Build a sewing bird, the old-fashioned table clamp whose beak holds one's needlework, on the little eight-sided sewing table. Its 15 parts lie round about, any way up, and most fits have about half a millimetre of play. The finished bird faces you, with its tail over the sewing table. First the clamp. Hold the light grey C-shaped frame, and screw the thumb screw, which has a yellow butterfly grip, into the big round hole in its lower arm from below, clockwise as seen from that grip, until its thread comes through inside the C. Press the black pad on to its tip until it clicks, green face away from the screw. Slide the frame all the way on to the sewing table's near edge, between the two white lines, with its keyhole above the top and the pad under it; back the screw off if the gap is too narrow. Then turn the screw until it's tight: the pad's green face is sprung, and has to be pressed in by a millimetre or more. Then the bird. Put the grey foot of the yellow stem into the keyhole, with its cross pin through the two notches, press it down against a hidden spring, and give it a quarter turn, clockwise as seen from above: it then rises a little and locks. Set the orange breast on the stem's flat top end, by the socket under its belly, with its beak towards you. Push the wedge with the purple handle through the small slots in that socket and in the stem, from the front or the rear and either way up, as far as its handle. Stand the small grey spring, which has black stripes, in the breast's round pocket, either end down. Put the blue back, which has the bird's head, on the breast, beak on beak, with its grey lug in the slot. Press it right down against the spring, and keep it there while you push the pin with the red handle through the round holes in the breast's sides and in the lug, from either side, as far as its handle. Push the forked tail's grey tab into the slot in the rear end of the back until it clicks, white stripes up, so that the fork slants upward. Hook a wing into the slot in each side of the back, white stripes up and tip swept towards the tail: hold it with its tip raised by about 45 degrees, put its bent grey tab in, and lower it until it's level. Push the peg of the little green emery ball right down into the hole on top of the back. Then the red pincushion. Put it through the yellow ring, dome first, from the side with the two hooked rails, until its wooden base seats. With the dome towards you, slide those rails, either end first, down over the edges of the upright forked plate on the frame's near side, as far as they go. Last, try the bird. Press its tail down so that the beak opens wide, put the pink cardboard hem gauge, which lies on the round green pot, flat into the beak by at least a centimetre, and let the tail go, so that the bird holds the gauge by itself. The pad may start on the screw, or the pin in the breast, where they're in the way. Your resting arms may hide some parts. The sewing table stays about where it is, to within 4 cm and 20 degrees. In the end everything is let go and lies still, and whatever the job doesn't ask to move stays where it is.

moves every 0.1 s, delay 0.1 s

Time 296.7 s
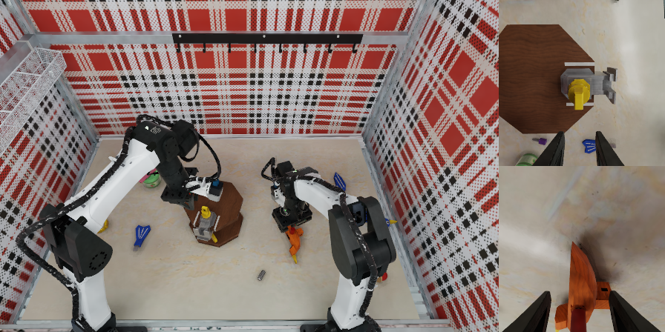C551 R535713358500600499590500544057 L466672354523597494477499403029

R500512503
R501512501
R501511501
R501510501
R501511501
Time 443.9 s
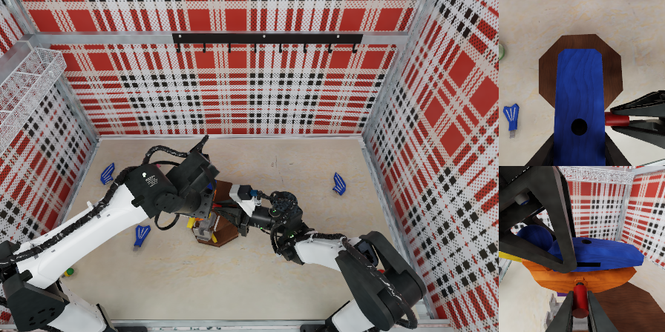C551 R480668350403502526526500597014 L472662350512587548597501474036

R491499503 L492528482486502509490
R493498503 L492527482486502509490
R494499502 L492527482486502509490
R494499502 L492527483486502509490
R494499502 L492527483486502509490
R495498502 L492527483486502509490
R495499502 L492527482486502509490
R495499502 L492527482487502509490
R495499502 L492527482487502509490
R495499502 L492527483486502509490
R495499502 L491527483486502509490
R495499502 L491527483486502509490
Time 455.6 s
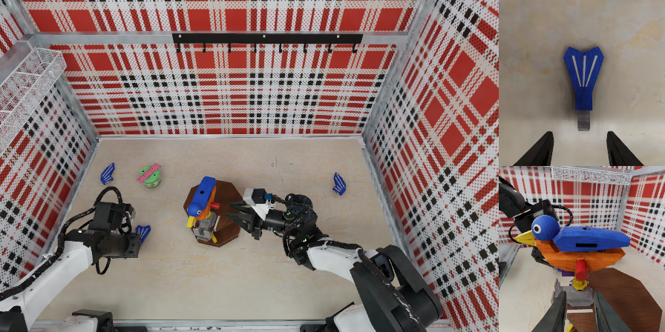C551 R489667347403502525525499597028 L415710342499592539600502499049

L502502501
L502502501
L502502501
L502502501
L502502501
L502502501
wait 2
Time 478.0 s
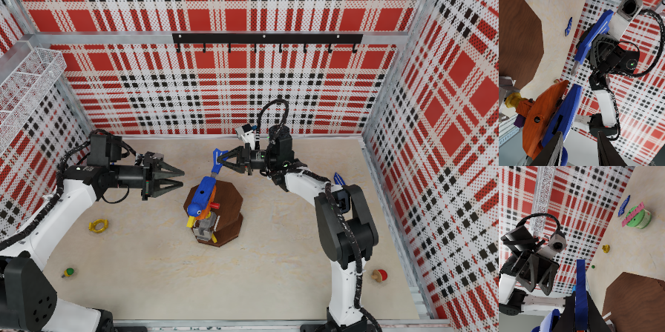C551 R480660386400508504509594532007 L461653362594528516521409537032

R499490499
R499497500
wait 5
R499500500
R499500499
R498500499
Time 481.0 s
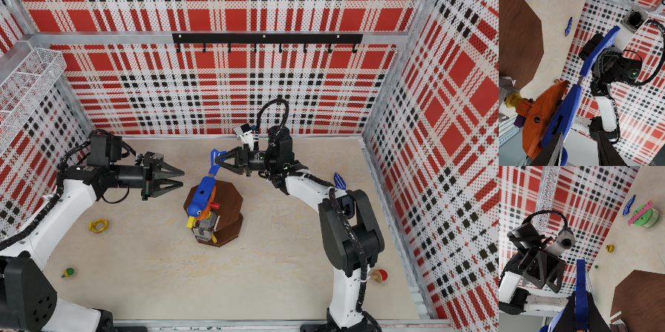C551 R479658381400508504509594532007 L461653362594528516521409537032

R497500492
R498500493
R497501492
R496502490
R496503491
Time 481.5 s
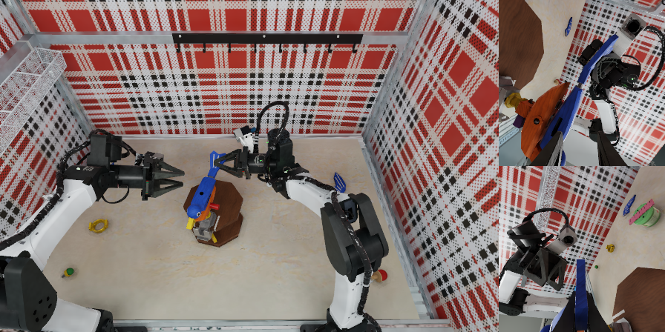C551 R479657379401508507510594533007 L461653362594528516521409537032

R496503492499497500494
R496504494498497500494
R496504494498496500494
R496504494498496500494
R496504494498496500495
R496504494498496500494
R496504494498496500494
R496504494498496500495
R496504494498496500494
R496504494498497500495
R496504494498497500495
R496504494499497500495
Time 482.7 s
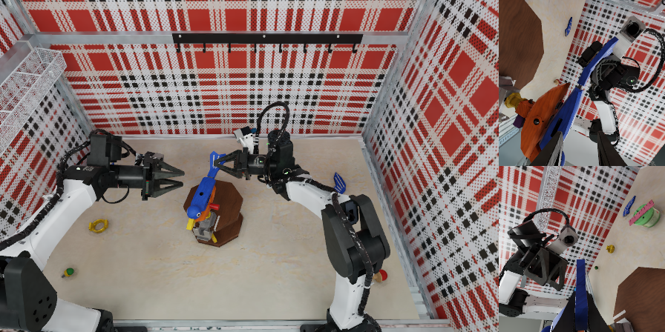C551 R479657379401508507510594534007 L461653362594528516521409537032

R496504495499497500495
R496504495498497500495
R496504495498497500495
R496504495498497500495
R496504495498497499495
R496504495498497499495
R496504495498497500495
R496504495498497500495
R496504495498497500495
R496504495498497499495
R496504495498497499495
R496504495498497499495
R496504495499497499495
R497503496500497499495
R497502497500497499495
R497501498501497499495
R497501498502497498495
R498500499502497498495
R498499499503497498494
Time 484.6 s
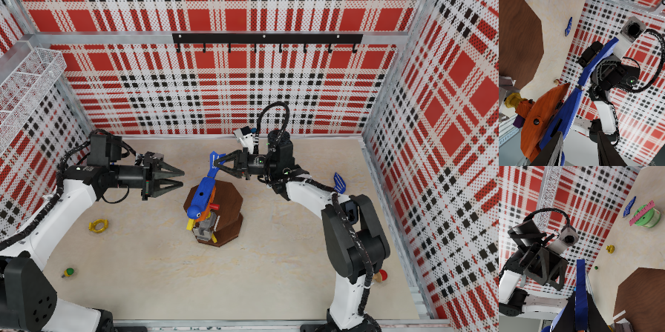C551 R478657378401508507510593535007 L461653362594528516521409537032

R498499500503497498494
R499499500502498499494
R499499501
R499499500
R499500498
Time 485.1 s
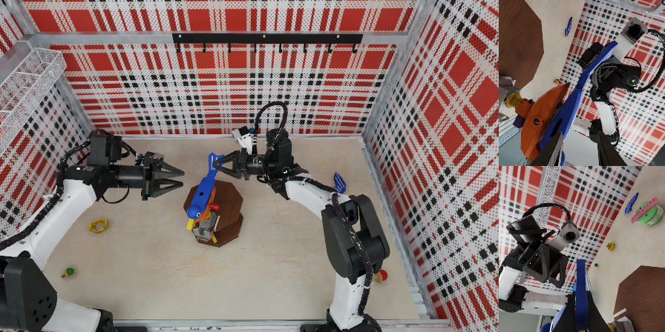C551 R478657377400509504510593536007 L461653362594528516521409537032

R498500495
R498500493
R498500493
R497500493
R497500494
R497501494
R497501493
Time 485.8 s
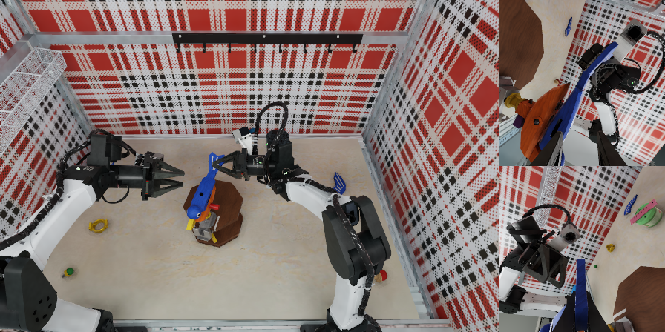C551 R478656377401509506510593536007 L461653362594528516521409537032

R497501493
R497501494
R497501494
R497501494
R497501494
R497501493
R497501494
R497501494
R497501494
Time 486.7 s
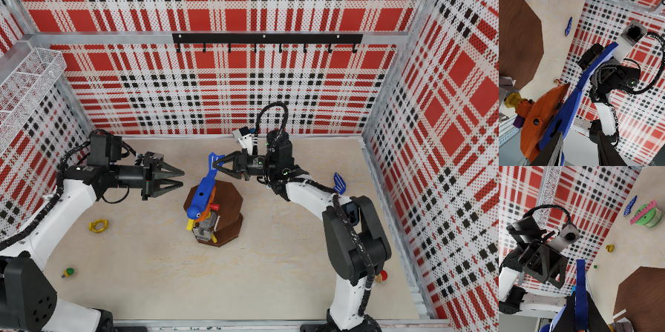C551 R478656377401509507510592537007 L461653362594528516521409537032

R497501494
R497501494
R498502497
R499503499497499500494
R500504502495499500494
R500505504494499501494
R501506506493500501494
R502507508492500501495
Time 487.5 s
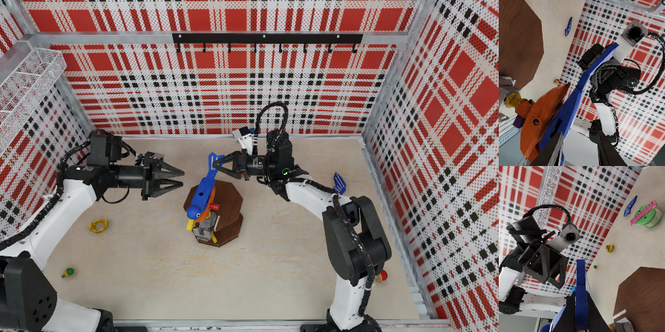C551 R478656377401509507510593536007 L461653362594528516521409537032

R502507508493500501495
R501506508494500501495
R501506507495500501495
R501506507495500501495
R501506507495500501495
R501505507495500501495
R501506507495500501495
R502506507495500501495
R501506507495500501495
R502506508495500501495
R503506508495500501495
R503506509495500501495
R503506509495500501495
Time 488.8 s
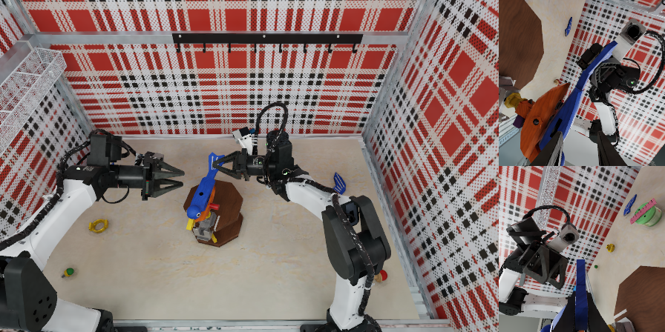C551 R478657377401508507510593535007 L461653362594528516521409537032

R503507510495500501495
R504507510495500501495
R504507510495500501495
R504507510495500501495
R505507511496500501495
R500500500500500500495
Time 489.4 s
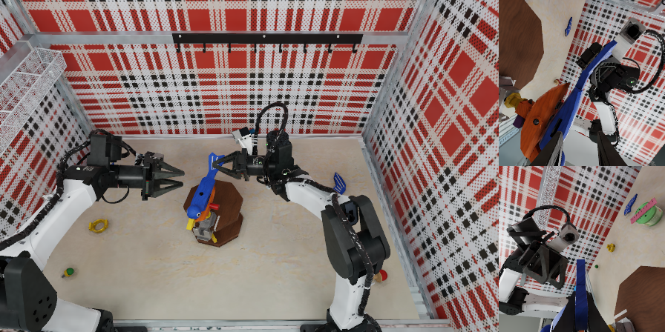C551 R478657377401508506510593534007 L461653362594528516521409537032

hold
hold
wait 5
R501501501499500500540
R501501501499500500540
R502500502499501500530
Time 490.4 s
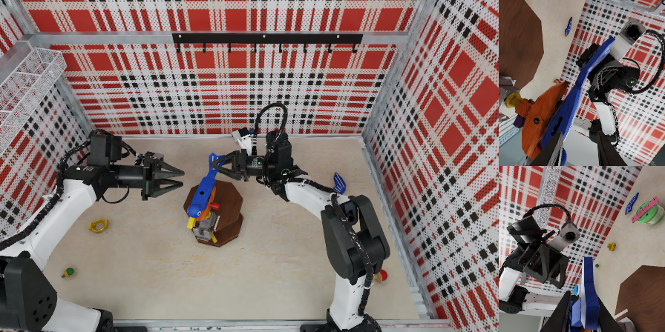C551 R476657375400508503508594534045 L461653362594528516521409537032

R506500508500503500505
R508499511500505500500
R508498512501505500500
R508498512501505500500
R508498512501505500500
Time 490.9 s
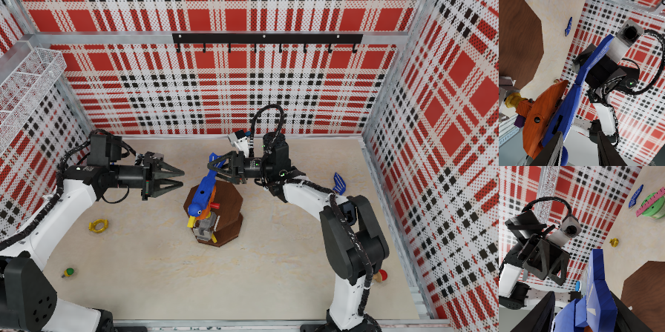C551 R476658374400508502508594533049 L461653362594528516521409537032

R517497511502505500500
R524496511502505501500
R527496509502504501500
R523496510502504501500
R519496509502503500500
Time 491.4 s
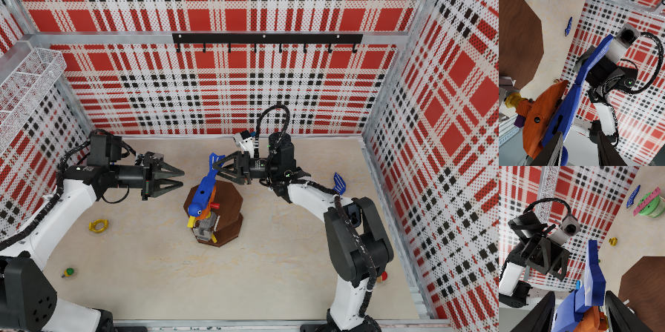C551 R481657375400508503509594532049 L461653362594528516521409537032

R517497507503503500500
R518498507503503500500
R518498508503503500500
R517499508502503500500
R517499508502503500500
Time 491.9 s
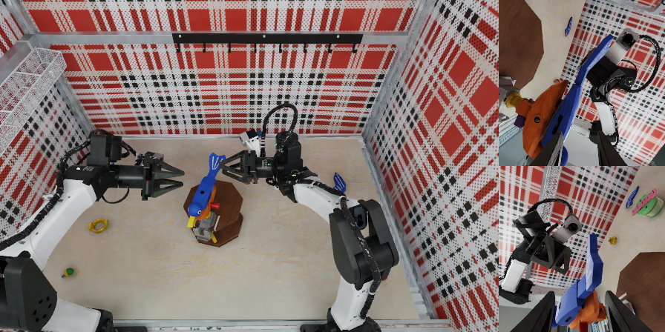C551 R484656374400508503508594532049 L461653362594528516521409536032

R517499508502503500500
R514499508503503500500
R511500508503503500500
R509500508503503500500
R508500508502503500500
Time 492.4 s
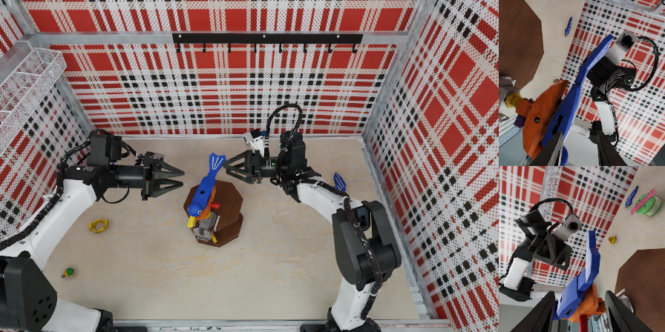C551 R486656374400508502508594532049 L461653362594528516521409536032

R508500509503504500500
R508500509503504500500
R509500509503504500500
R508498509503504500500
R508498509503504500500
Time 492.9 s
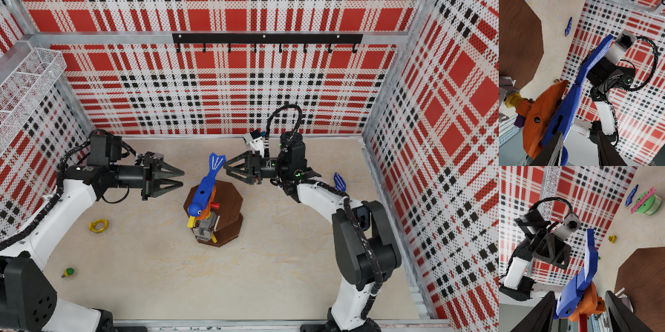C551 R486656374400508502508594532049 L461653362594528516521409536032

R508498510503504500500
R508499510503504500500
R508499510503504500500
R508499510503504500500
R508499510503504500500
R508499510503504500500
R507499509503503500500
R504499507502503500500
R502499504
R500499503
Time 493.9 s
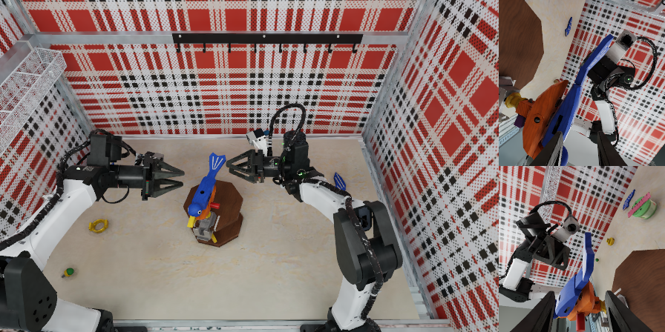C551 R488656375400508504509594533049 L461653362594528516521409536032

R500499503
R500499503
R500499503
R500499503
R500499503
R500499502
hold
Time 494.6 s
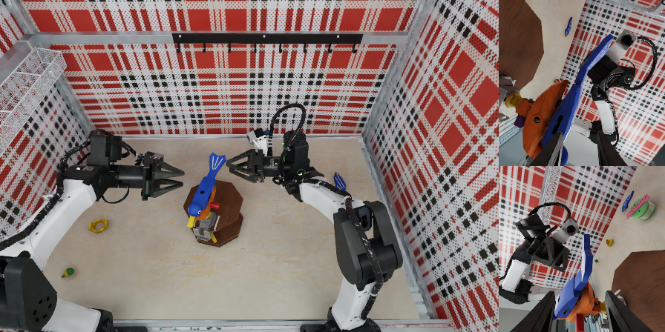C551 R488656376400508505509594533049 L461653362594528516521409536032

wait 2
L487508507500497507505
L474516514500495513505
L453531525499491524509
L439548531497488532507
L432559530495487538511
